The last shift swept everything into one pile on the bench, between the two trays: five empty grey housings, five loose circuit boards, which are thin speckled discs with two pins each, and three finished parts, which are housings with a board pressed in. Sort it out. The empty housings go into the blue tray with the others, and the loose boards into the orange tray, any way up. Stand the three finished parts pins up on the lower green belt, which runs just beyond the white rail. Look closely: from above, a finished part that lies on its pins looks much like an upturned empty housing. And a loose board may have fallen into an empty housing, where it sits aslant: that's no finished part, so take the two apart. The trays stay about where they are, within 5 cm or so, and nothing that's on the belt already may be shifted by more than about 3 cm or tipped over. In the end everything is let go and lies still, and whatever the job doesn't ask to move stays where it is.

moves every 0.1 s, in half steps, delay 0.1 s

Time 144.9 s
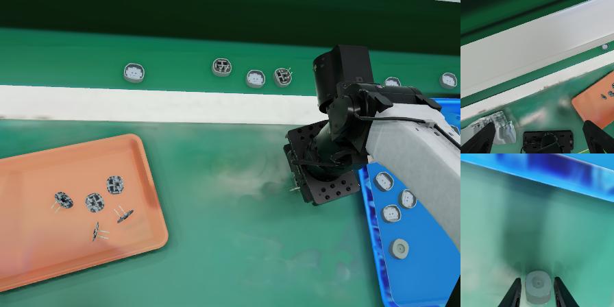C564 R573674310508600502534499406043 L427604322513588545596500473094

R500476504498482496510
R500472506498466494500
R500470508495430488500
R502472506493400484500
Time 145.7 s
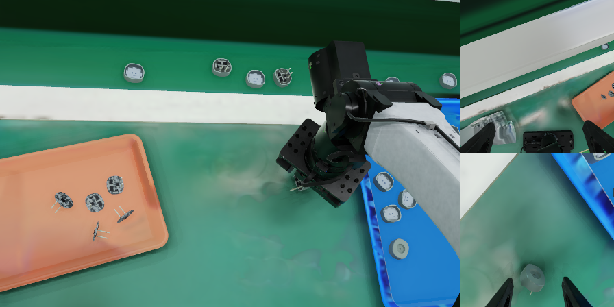C564 R574670309518598503587486453053 L427604322513588545596500473094

R500484504475364478500
R500484504474366476500
R498486502470368476500
R498488500468368476500
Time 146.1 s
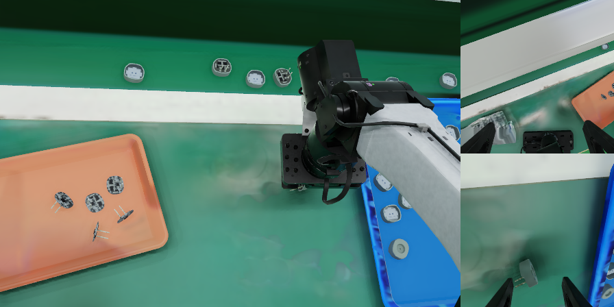C564 R575668310526596506595473516053 L427604322513588545596500473094

R496490498464370474500
R496492498462372474500
R494492498460372474500
R496494496458374475500
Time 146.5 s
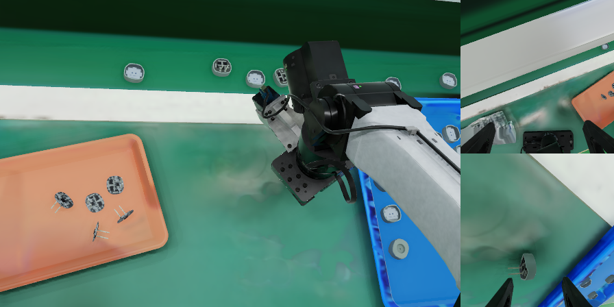C564 R575667310533594509564471571053 L427604322513588545596500473094

R494494494456376473500
R492494497454380475500
R490494499458392477500
R492496497461404478500
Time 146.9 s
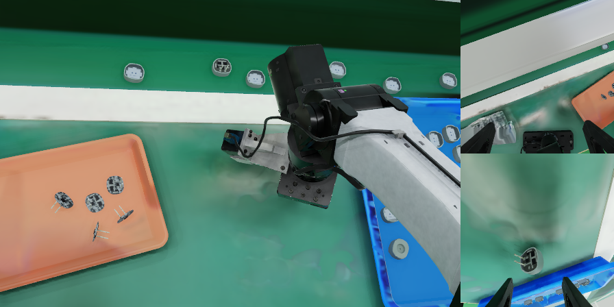C564 R574667310540591511512483598053 L427604322513588545596500473094

R492498497467422482500
R492500495471436486500
R492502495477456491500
R492504493484472495500
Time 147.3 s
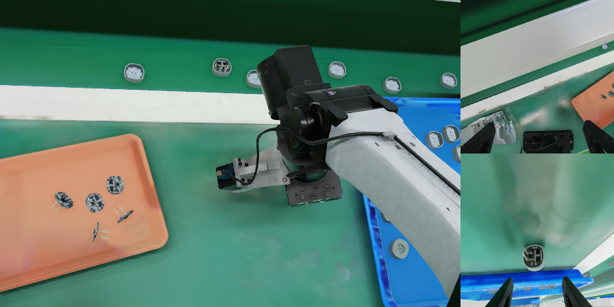C564 R574666310543589513479496598053 L427604322513588545596500473094

R492504495490484499500
R492504493492490500500
R494504492492492500500
R494504492494494500500
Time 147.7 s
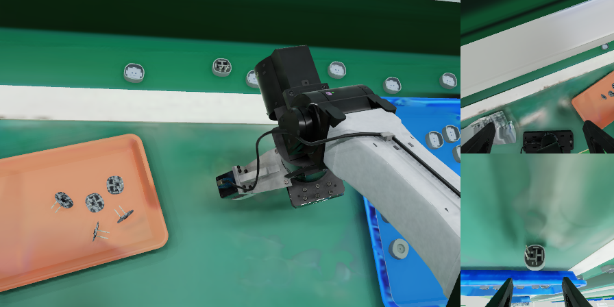C564 R574666310543589513474498597053 L427604322513588545596500473094

R494504492494494500500
R494504494494496500500
R496504494
R498504494
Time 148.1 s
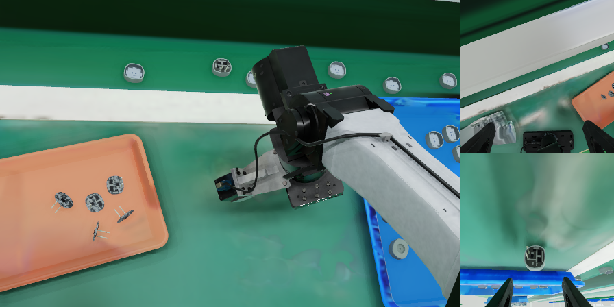C564 R573666310543589513472499596053 L427604322513588545596500473094

R498504496
R498504498
R498504500
R498504500
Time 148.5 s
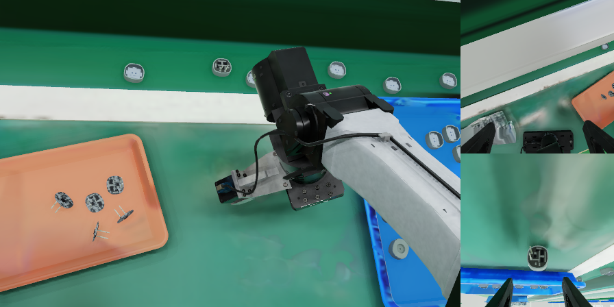C564 R573666309543589512472500596053 L427604322513588545596500473094

R498504500
hold
hold
hold
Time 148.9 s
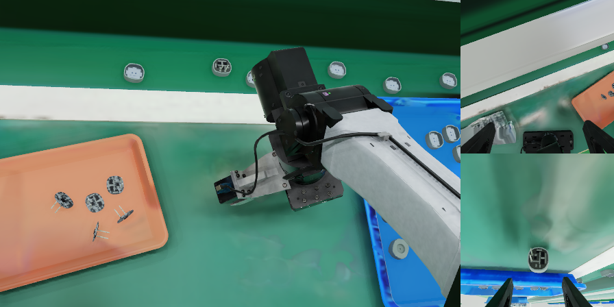C564 R573666309543590512472501596053 L427604322513588545596500473094

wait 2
R500510502500496500492
R500518502500492500492
R500526502500490500495
R500522502500492500500
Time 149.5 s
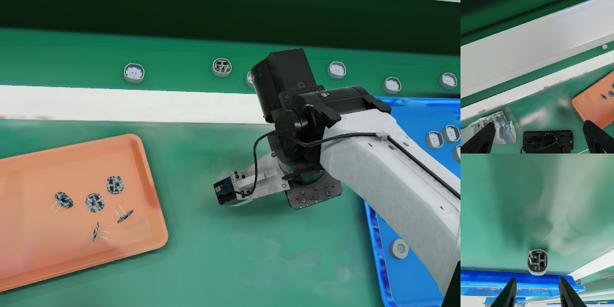C564 R573668309543590512470502595046 L427604322513588545596500473094

R500520504502494500500
R500518506
R502522504
R504522504
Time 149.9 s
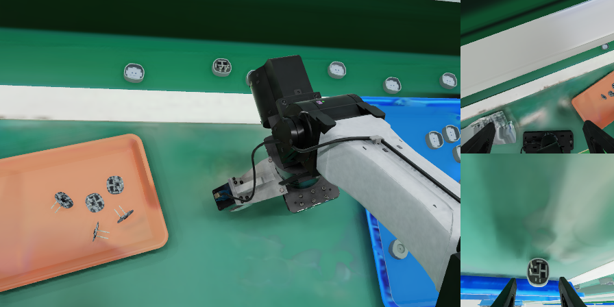C564 R573670309542590513467502595046 L427604322513588545596500473094

R504520504
R504514502
R504510502
R504506502
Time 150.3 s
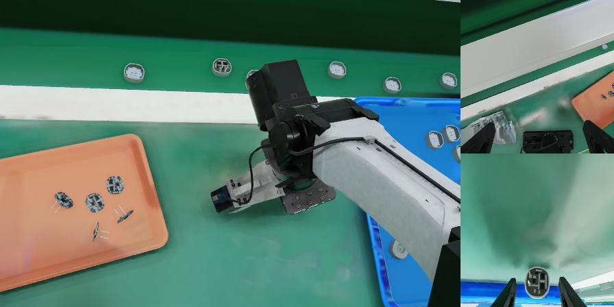C564 R573672310542590514467501594046 L427604322513588545596500473094

R504506500
R504506500
R504506500
R504504500
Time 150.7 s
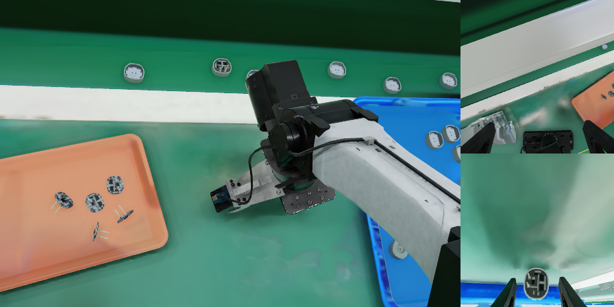C564 R573673310542590514467501594046 L427604322513588545596500473094

hold
hold
hold
hold
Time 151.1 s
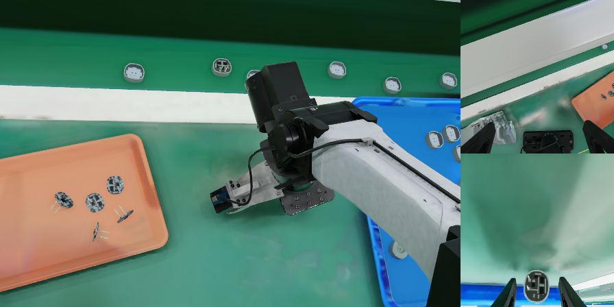C564 R573673310542590514466501594046 L427604322513588545596500473094

R502500500500500500471
R502500498500500500471
R502498500500500500485
R502498500500500500493
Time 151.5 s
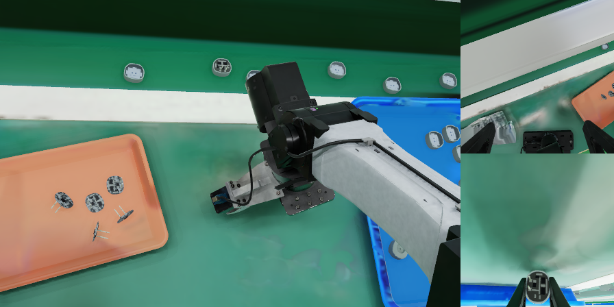C564 R573673310542590514466501594025 L427604322513588545596500473094

R502498500500500500493
R500498500500500500493
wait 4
R500486500
R498474502
R494450502515514509490
R488424505531526516490
R466418532560550536490
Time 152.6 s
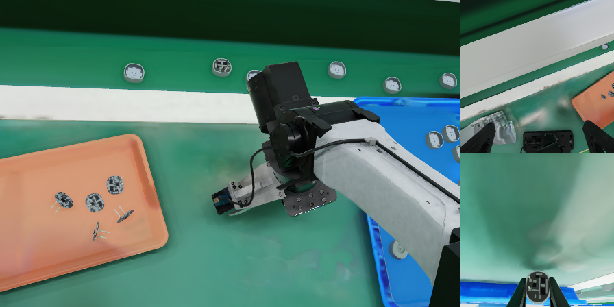C564 R573670309541590515470498595025 L427604322513588545596500473094

R447430555581568551490
R425454583593582570490
R406468604600588586490
R401470608594582590490
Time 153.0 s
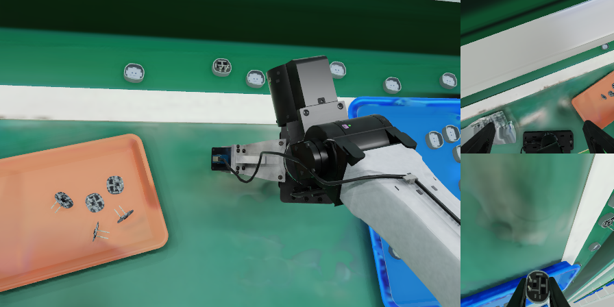C564 R567663316530588537508459591025 L427604322513588545596500473094

R401462610590574593490
R408454602582564591490
R412454598576558591490
R415456589568552590490
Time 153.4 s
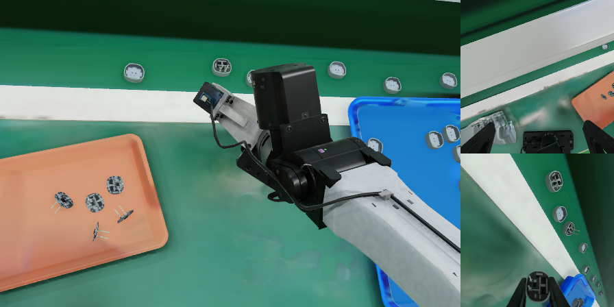C564 R556662327515579560553442562025 L427604322513588545596500473094

R415458587564548590490
R419462581558542591490
R421460577558538591490
R425458575554534591490
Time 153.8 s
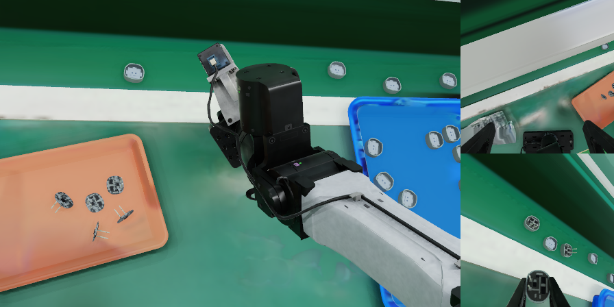C564 R548662335506568573580453538025 L427604322513588545596500473094

R424456571552530591490
R430460566547526585490
R434464560543522577490
R441478552534518566490
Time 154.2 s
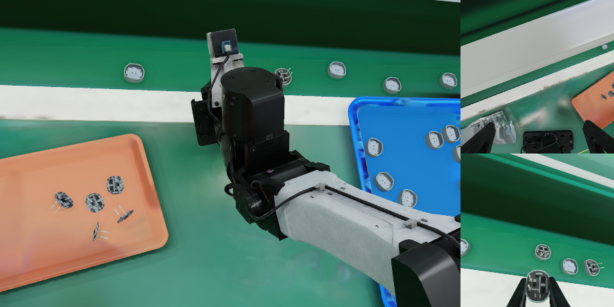C564 R539664343496554584597482516025 L427604322513588545596500473094

R449490547525514555490
R459510549516508537490
R465526552509506521490
R469520552509502513490
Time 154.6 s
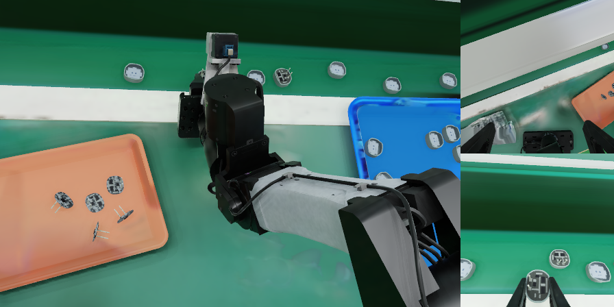C564 R536673347495553584599495509025 L427604322513588545596500473094

R475514548509502511490
R479500541511502509490
R480506531506500508490
R485504521504500508490
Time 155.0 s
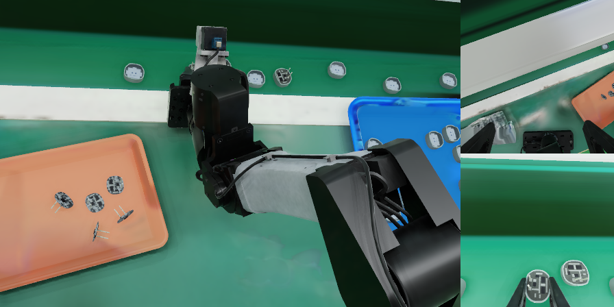C564 R534676352494552585600497509025 L427604322513588545596500473094

R489502513504500506490
R491502509504500506490
R489502509502500506490
R491502509502500506490
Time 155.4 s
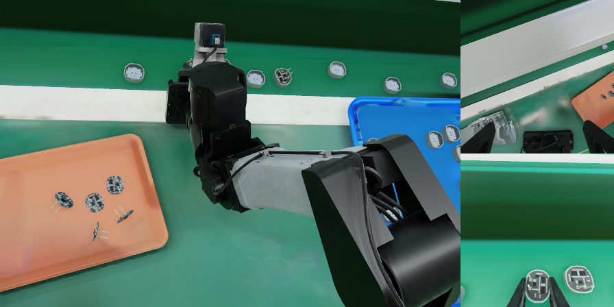C564 R533676353494552585600497509025 L427604322513588545596500473094

R491502509502500506490
R490502507
R492502504
R494502500
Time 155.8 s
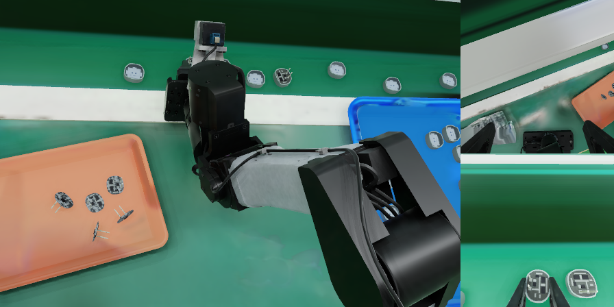C564 R533676354494551586600499508025 L427604322513588545596500473094

hold
hold
hold
R500502500500500500514
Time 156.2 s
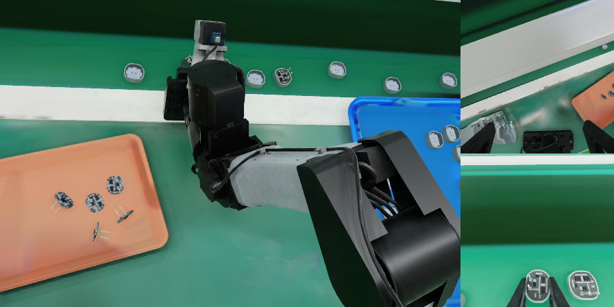C564 R533676354494550586600499507025 L427604322513588545596500473094

R500502500500500500512
R500500500500500500509
hold
hold
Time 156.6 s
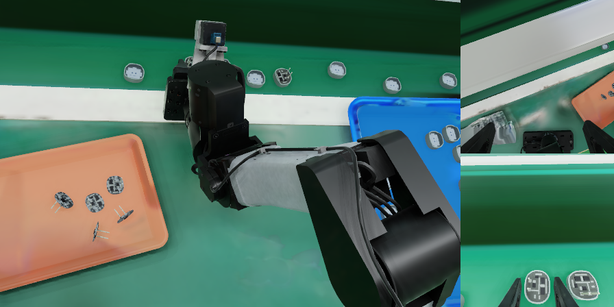C564 R533676354494550586600500507036 L427604322513588545596500473094

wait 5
R500492492
R499482486
R502468472
R503454460
R506440436
R507426423504502500500
R511422421508504501500
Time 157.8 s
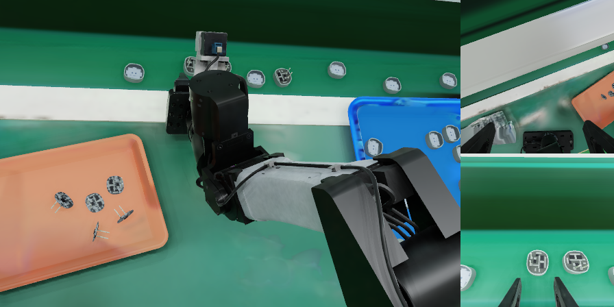C564 R533675346493555583600498509036 L427604322513588545596500473094

R514420431512506503500
R511434453512508503500
R510446471512506503500
R507458490512506503500
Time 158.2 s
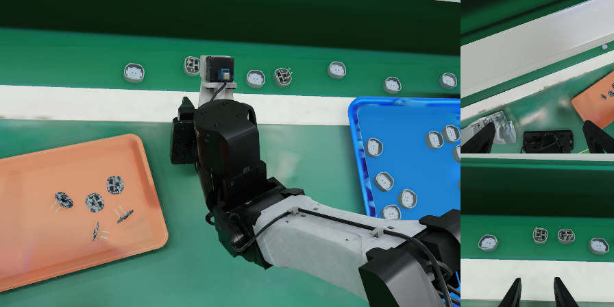C564 R533667334492555583599498511036 L427604322513588545596500473094

R510464497510508505500
R508464503512508505500
R506462506512508505500
R506460506514506505500
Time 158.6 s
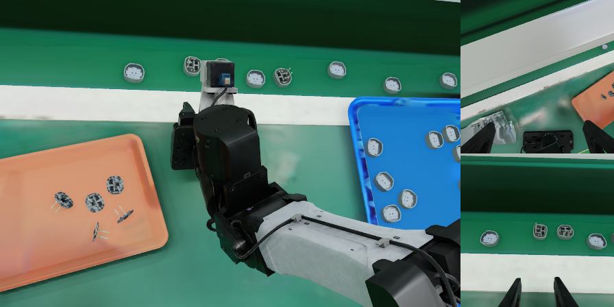C564 R534668333492556583599498511036 L427604322513588545596500473094

R506460506514506505500
R504462508512506505500
R500470508510504503500
R498484506506502502500
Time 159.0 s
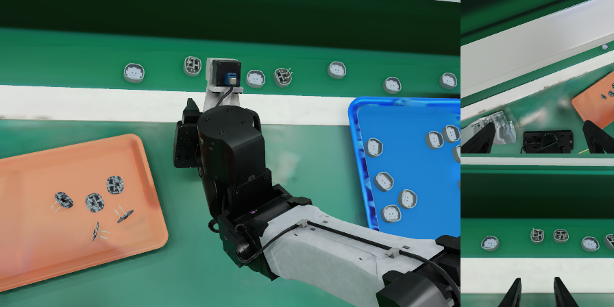C564 R535663333493552585600499509036 L427604322513588545596500473094

R498494504
R498498502
hold
hold
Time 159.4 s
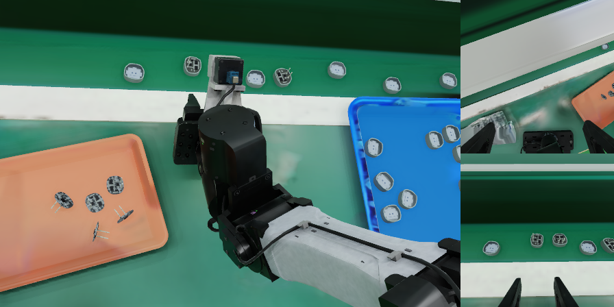C564 R534662333494551586600499508036 L427604322513588545596500473094

hold
hold
hold
hold
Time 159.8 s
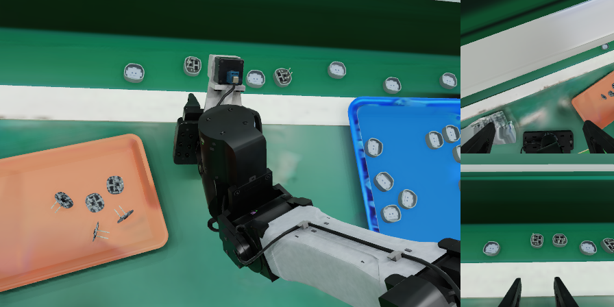C564 R534662333494551586600499508036 L427604322513588545596500473094

hold
hold
hold
hold
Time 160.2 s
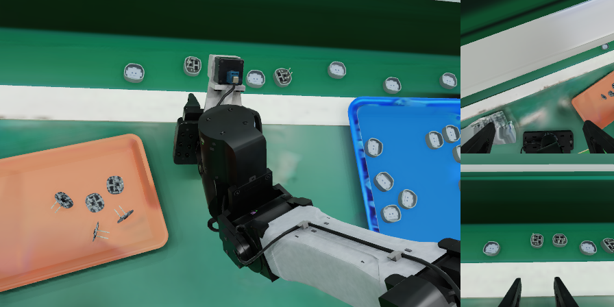C564 R534662333494551586600499508036 L427604322513588545596500473094

hold
hold
hold
